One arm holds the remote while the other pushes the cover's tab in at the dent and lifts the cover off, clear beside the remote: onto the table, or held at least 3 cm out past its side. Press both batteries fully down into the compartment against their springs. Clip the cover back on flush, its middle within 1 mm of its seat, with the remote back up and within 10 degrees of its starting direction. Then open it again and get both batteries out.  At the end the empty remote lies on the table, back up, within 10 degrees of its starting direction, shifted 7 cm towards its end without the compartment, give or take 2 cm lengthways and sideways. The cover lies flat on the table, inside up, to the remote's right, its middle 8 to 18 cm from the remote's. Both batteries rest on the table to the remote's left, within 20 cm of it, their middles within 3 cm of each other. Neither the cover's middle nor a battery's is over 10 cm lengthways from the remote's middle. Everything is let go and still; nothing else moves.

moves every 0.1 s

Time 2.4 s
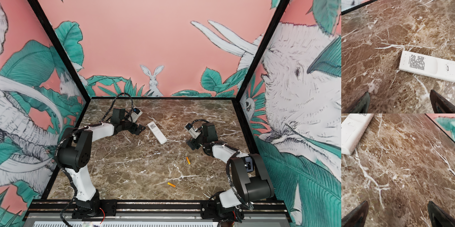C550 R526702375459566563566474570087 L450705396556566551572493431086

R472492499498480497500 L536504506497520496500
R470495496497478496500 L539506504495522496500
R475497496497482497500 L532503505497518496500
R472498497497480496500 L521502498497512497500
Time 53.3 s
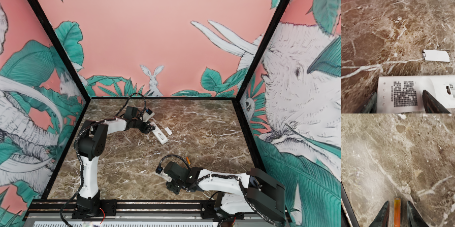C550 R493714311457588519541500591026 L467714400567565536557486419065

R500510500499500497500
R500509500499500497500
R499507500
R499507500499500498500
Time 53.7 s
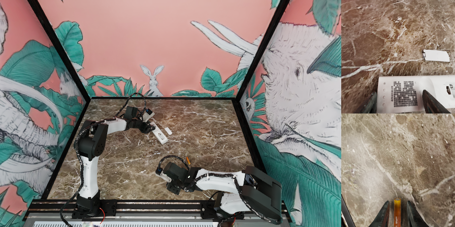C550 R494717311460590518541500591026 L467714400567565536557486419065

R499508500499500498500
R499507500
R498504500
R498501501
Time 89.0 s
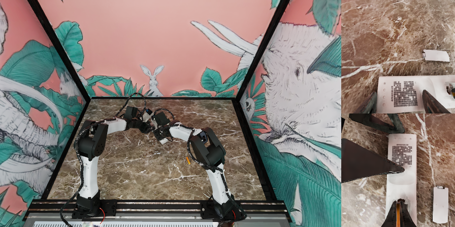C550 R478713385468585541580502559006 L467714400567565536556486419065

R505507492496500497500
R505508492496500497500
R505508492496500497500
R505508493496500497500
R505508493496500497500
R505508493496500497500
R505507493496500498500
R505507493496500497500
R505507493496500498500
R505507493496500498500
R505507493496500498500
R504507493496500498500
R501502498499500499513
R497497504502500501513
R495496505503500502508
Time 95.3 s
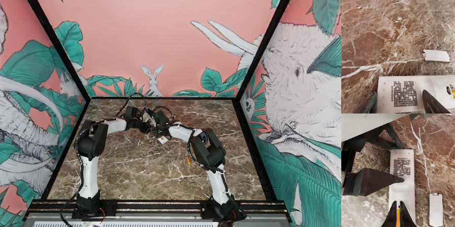C550 R475709387466582546581500559006 L467714400567565536557486419065

R503504500
R503504500
R503505500
R503507500499501499500
R502509500499501498500
R504512497498500497500
R506516494496500496500
R507517492495500495500
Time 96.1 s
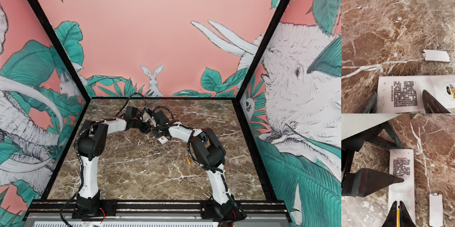C550 R476709387466582546581500559005 L467714400567565536557486419065

R509518490493500494500
R510518489493500494500
R509516489493500494500
R508514490494500495500
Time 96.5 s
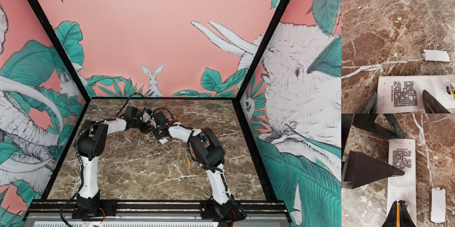C550 R477712385469585542581500559005 L467714400567565536557486419065

R508515490494500495500
R507515491495500496500
R506514492495500496500
R505513493496500497500
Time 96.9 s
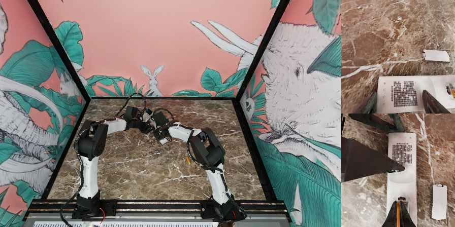C550 R478713384471587541581500559005 L467714400567565536557486419065

R505512494496500497500
R504511494497500497500
R504511494497500497500
R505511495497500497500
R505511495497500497500
R505511495497500497500
R505511495497500497500
R505511495497500497500
R504510495497500498500
R504510495497500498500
R504510495497500498500
R504510495497500498500
R504510495497500498500
R504510495497500498500
R504510495497500498500
R504509495497500498500
R504509495497500498500
R504509495497500498500
R504509495497500498500
R504509495497500498500
R504509495497500498500
R504509496497500498500
R504508496498500498500
R504508496498500498500
R504509496498500498500
R500503500500500500514
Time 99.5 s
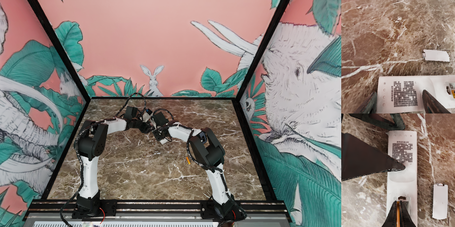C550 R478713384472587541581499558008 L467714400567565536557486419065

R497497504502500502514
R495496505503500503508
R491495504503499504500
R491495504503499504500
R491495504503499503500
R491480505505499505500
R490465506507499507500
R490462506507499507500
R490458506507499507500
R491471505505499505500
R491484504503499503500
R491484504503499503500
R491483504503499503500
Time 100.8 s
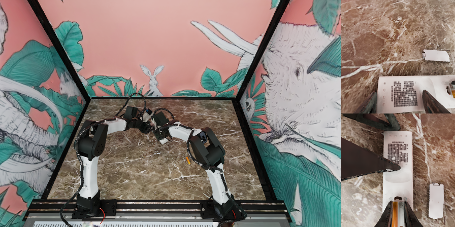C550 R479713385473587542582498558017 L467714400567565536557486419065

R491483504503499504500
R491483504503499504500
R491483504503499504500
R491483504503499504500
R491483504503499504500
R491483504503499504500
R492483504503499504500
R492483504503499504500
R492484504503499504500
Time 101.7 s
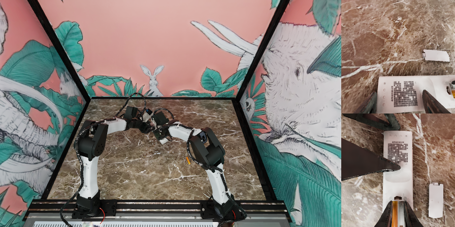C550 R479713385473587541582498558018 L467714400567565536557486419065

R492484504503499504500
R491485504503499504500
R491485505504499504500
R491485505504499504500
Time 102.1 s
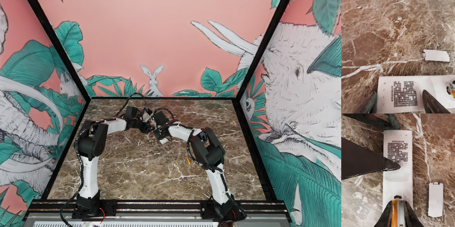C550 R479713384473587541582498558018 L467714400567565536557486419065

R491485505504499504500
R491485505504499504500
R491485505504499504500
R491485505504499504500
R491485505504499504500
R491485505504499504500
R493486505504499504500
R498488507504501503500
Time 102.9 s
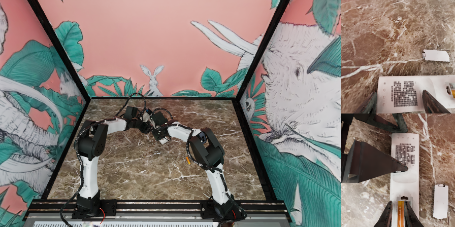C550 R477712383471587540580500559018 L467714400567565536557486419065

R501489509504501502500
R501489509504502502500
R501489509504501502500
R501489509504501502500
R501489509504502502500
R501489509504502502500
R501489509504502502500
R501490508504502502500
R501490508504501502500
R502490508504501502500
R502491507503501502500
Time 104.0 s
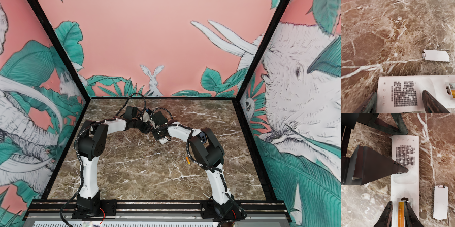C550 R477712384470587540581500559018 L467714400567565536557486419065

R502491507503501501500
R502491507503501501500
R502491507503501501500
R503492506503501501500
R503492506503501501500
R502493505503501501500
R502493505503501501500
R502493505
R503493505
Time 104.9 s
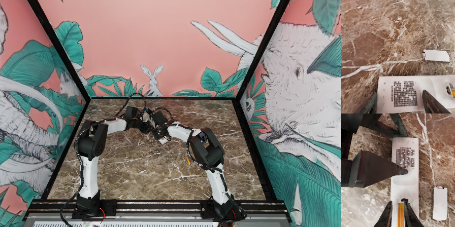C550 R476711384470586541581500559018 L467714400567565536557486419065

R503493505
R502493504
R502494503
R502494503
R502494503
R502494503
R502494503
R502494502
R502494502
R502495502
R502495502
R502495502
R502495502
R502495502
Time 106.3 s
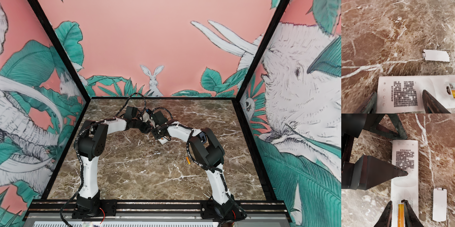C550 R476711385469585542581500559018 L467714400567565536557486419065

R502495501
R502496501
R503497501
R503498501
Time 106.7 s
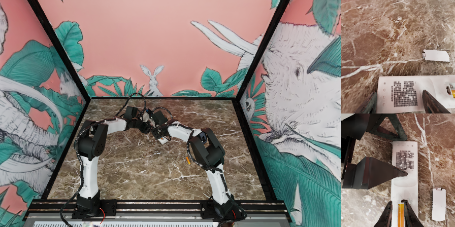C550 R476710385469585542581500559018 L467714400567565536557486419065

R503498501
R503498501
R501480506506501504500
R499461512511502509500
R499464511511502508500
R500475509508502506500
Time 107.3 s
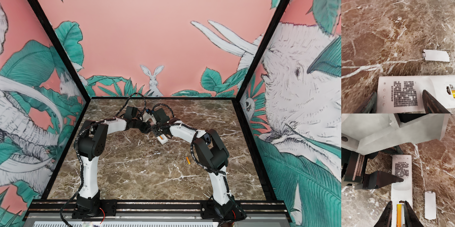C550 R475700387464579550581500559018 L467714400567565536557486419065

R501501504502502501500
R504520500497501498500
R505527498496501496500
R505530498495501496500
